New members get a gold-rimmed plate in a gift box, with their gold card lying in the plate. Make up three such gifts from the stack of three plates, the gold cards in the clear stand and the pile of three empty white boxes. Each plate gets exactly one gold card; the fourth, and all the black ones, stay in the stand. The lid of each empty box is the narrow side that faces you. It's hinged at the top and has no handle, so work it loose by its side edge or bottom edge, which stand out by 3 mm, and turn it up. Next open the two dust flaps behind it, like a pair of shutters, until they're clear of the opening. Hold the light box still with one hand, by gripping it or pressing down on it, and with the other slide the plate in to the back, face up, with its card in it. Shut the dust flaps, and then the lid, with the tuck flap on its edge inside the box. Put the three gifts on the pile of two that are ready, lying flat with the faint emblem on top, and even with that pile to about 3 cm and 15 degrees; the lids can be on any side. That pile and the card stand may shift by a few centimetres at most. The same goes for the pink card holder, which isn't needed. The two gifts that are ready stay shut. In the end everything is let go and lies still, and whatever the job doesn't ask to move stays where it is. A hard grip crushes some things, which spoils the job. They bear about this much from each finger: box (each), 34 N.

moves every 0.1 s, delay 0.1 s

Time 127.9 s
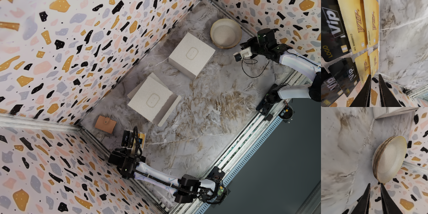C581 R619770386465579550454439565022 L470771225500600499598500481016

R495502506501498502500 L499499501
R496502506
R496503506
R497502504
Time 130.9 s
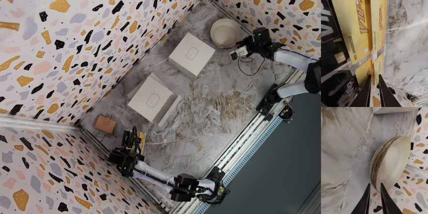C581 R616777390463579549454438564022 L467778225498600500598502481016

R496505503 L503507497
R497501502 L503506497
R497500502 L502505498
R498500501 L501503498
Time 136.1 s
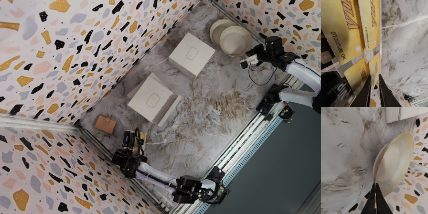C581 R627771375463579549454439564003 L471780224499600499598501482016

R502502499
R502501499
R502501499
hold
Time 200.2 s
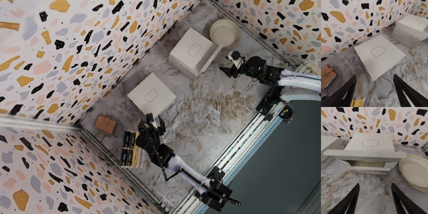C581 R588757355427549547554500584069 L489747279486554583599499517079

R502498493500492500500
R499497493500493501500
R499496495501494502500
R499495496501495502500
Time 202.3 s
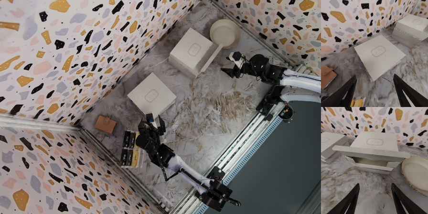C581 R588756353423548542548500588051 L489747279486554583599499517079

R490476498511505518460
R486468498513506522469
R485462501514507524478
R485459502514508526500
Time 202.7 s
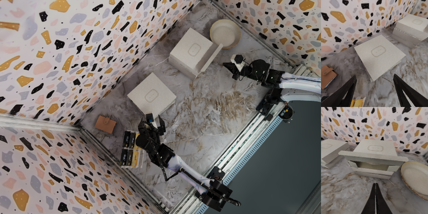C581 R585752352418531549551497586000 L489747279486554583599499517079

R486459502514509526500
R487460501514509526500
R489457501514509527500
R490455502515509528500
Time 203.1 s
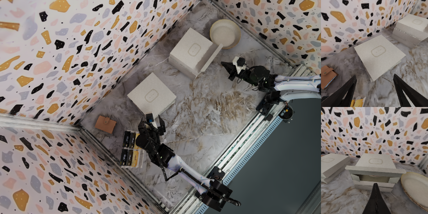C581 R580745351418508556556497583000 L489747279486554583599499517079

R495462502511507522500
R500469501507505516500
R491477509504503511500
R478488517503501506500
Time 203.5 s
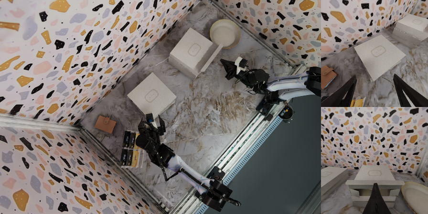C581 R579738352421490560561500580000 L489747279486554583599499517079

R474495517502500503500
R470493520502500503500
R467490520502499504500
R470491517501498503500
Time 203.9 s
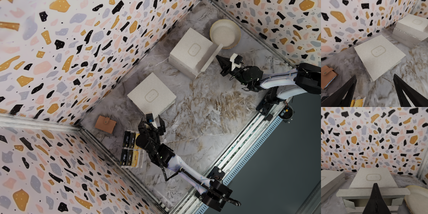C581 R571739359422489562562500578000 L489747279486554583599499517079

R480494510
R490494501
R493502499
R493507500
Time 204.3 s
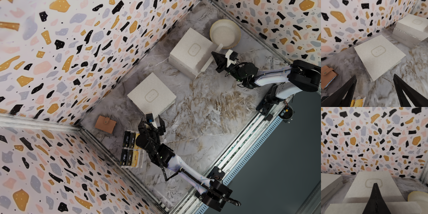C581 R568738361422488561562500579000 L489747279486554583599499517079

R494512500
R495515500
R496515499
R498516499
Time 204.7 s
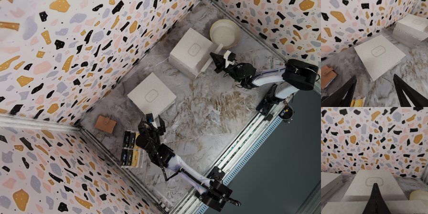C581 R566742362422488561562500579000 L489747279486555583599499517079

R498517499
R498516499
R498512499
R498512499
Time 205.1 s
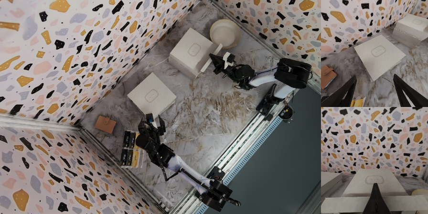C581 R567744362422484561562501579000 L489747279486555583599499517079

R498513499499499497500
R497513499499499497500
R497512499499499496500
R497512499499499496500
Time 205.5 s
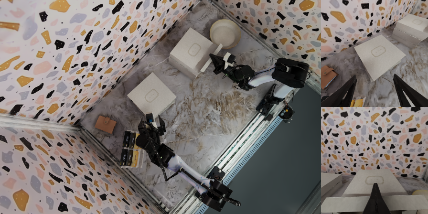C581 R567745362422483561561502579000 L489747279486554583599499517079

R498503499499499495500
R498494499499500495500
R498485499498500495500
R499477499499500497500
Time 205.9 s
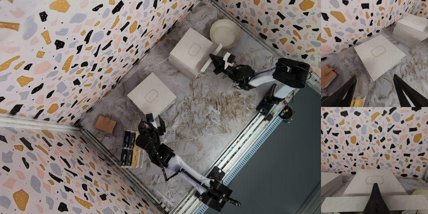C581 R567745361422487561561500579000 L489747279486554583599499517079

R499477499
R498479499
R497484500
R497483499501500504500
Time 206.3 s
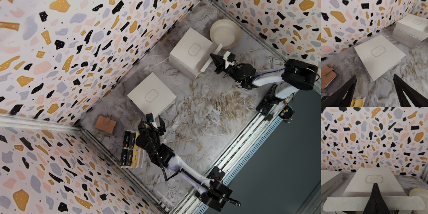C581 R567744361421492561561499579000 L489747279486554583599499517079

R498479499502500505500
R498478499502500506500
R499479500502500506500
R500484500502500504500
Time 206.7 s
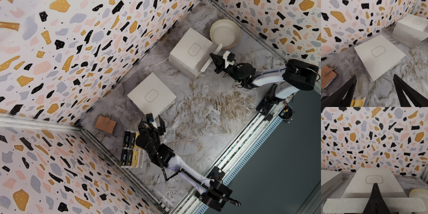C581 R567741361421489561561500579000 L489747279486554583599499517079

R500492500
R500496500
hold
hold
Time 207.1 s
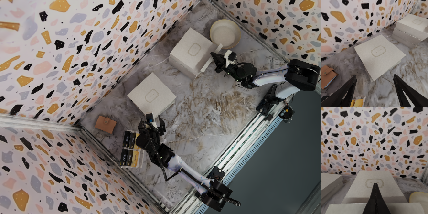C581 R567739361422488561561500579000 L489747279486555583599499517079

R499500501495500494500
R499500501490500488500
R498502501486500482500
R498511502483500477500
R497528502480500472500
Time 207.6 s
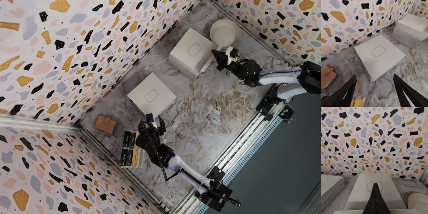C581 R566730362421495561561501579000 L489747279486555583599499517079

R499539501478500468500
R500541499477500467500
R503536499477500468500
R506533499477500470500
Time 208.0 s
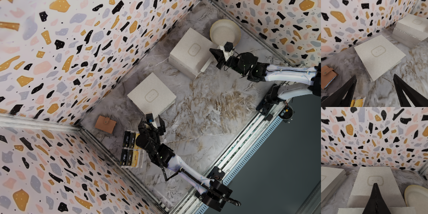C581 R563732362423524559561500579000 L489747279486555583599499517079

R508533499478500470500
R509537499477501469500
R509541498477501468500
R510541497477501468500
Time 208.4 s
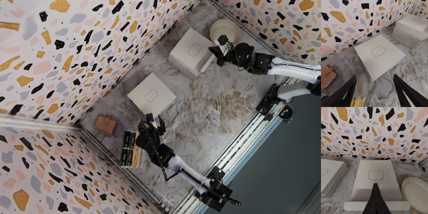C581 R562731363430549553560500580000 L489747279486555583599499517079

R512538496477501468500
R513536496477501469500
R514536496477501469500
R514544496479501470500
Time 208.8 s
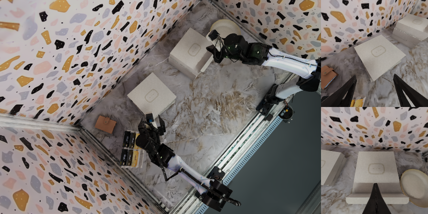C581 R560733364443571542560501580000 L489747279486555583599499517079

R513551496480501472500
R516557494484501477500
R517557493488502483500
R516542494492502489500
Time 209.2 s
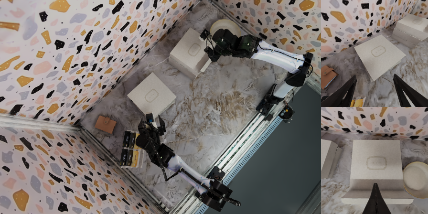C581 R560743364457584532560500580000 L489747279486555583599499517079

R513532496494502492500
R513523496495502492500
R517522495495502491500
R522525492494502488500
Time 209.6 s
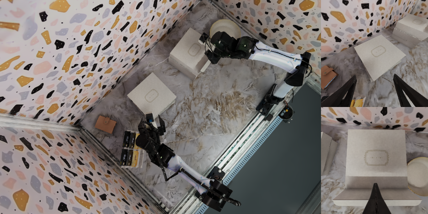C581 R562747364460587530560500580000 L489747279486555583599499517079

R527528490492502486500
R529528489492502485500
R531528488492502484500
R532528488492502484500
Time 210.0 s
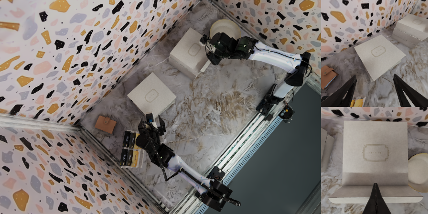C581 R565750362465590528560498580000 L489747279486555583599499517079

R533529487491502483500
R535529486491502483500
R535528486491502483500
R530525488492502485500
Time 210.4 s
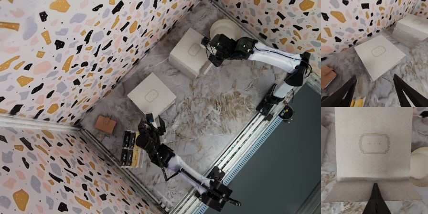C581 R570753360473593524560496580000 L489747279486555583599499517079

R525520491493502488500
R521522492494502490500
R520525493495502490500
R520528493495502490500
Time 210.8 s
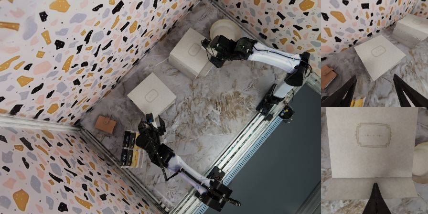C581 R572756359477595522559496580000 L489747279486555583599499517079

R518526494495502492500
R515522495496502493500
R512520496497502494500
R509519498497502496500
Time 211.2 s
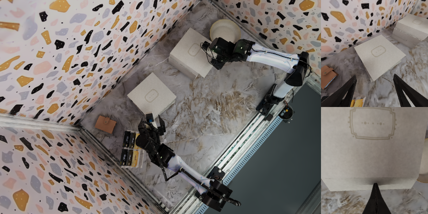C581 R573759358479595521559495580000 L489747279486555583599499517079

R508521498497502496500
R507521498497502497500
R508518499498502496500
R509516498497502496500
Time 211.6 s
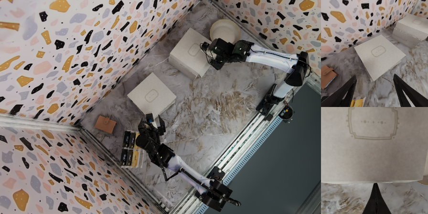C581 R573761358478595522559495580000 L489747279486555583599499517079

R509514498497502496500
R510514498497502495500
R510514498497502495500
R510514498497502495500
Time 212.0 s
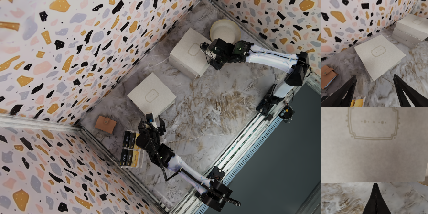C581 R573762358478595522559495580000 L489747279486555583599499517079

R509512498497502496500
R508510498498502496500
R505507498498501497500
R503505498
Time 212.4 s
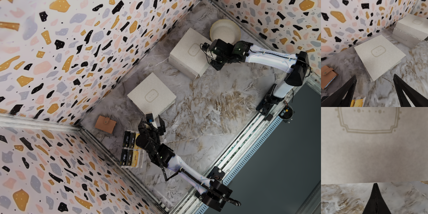C581 R574764358480596521561496579000 L489747279486555583599499517079

R503504498
R503504498
R502502499
R502501499
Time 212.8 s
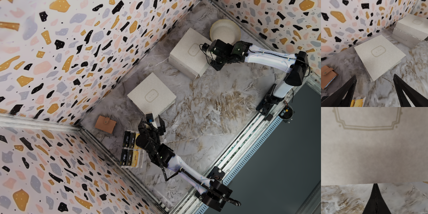C581 R575765358481596520561495579000 L489747279486555583599499517079

hold
hold
R497500502501500502500
R494500503502500503500
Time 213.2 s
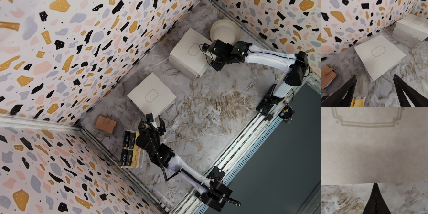C581 R575765358482596519561495579000 L489747279486555583599499517079

R491501504502500504500
R488500506503500505500
R487499506503500506500
R487499507503500506500
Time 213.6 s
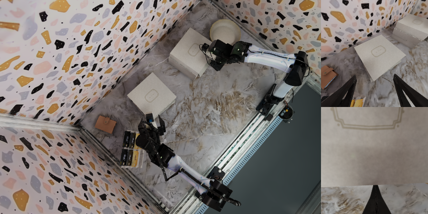C581 R574765358480596520561496579000 L489747279486555583599499517079

R488499506503500505500
R490499505503500505500
R492499504502500504500
R492499504502500504500
